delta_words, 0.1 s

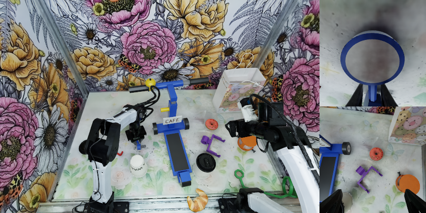R 343 597 394, -14 74 65, 98 1 21, 94. L -126 841 435, 1 99 -14, 92 5 39, 28. Camera 860, 0 77 64, 100 0 0

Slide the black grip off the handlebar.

R right 0 tipaway 0 L right 1 up 35 away 8 tipaway 2 ccw 1 close 1
